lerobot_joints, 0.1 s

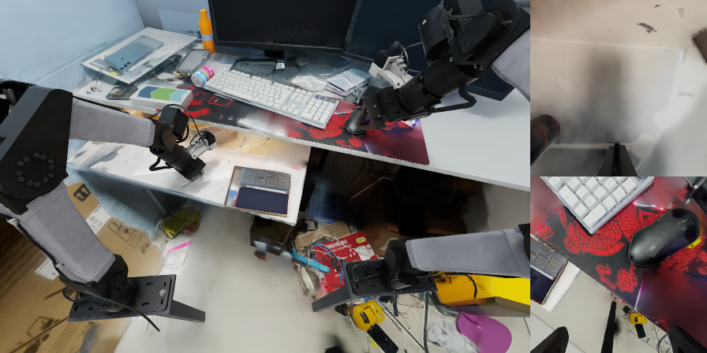R joints 1 74 83 -73 -6 -13, 286 -280 262, 42 14 -90, 28 -96 -1, 86. L joints -16 104 56 -23 12 27, 345 179 15, 24 -28 -93, -71 -70 3, 4. Camera -89 14 578, 59 -7 -81, -7 -100 3
{"right_j1.pos": 1.3, "right_j2.pos": 74.1, "right_j3.pos": 82.9, "right_j4.pos": -72.9, "right_j5.pos": -6.3, "right_j6.pos": -13.0, "right_grip.pos": 94, "left_j1.pos": -16.2, "left_j2.pos": 104.3, "left_j3.pos": 56.3, "left_j4.pos": -23.1, "left_j5.pos": 12.0, "left_j6.pos": 26.6, "left_grip.pos": 4}

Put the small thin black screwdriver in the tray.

{"right_j1.pos": 1.3, "right_j2.pos": 74.1, "right_j3.pos": 82.9, "right_j4.pos": -72.9, "right_j5.pos": -6.3, "right_j6.pos": -13.0, "right_grip.pos": 94, "left_j1.pos": -25.4, "left_j2.pos": 98.9, "left_j3.pos": 53.8, "left_j4.pos": -17.4, "left_j5.pos": 4.8, "left_j6.pos": 7.3, "left_grip.pos": 0}
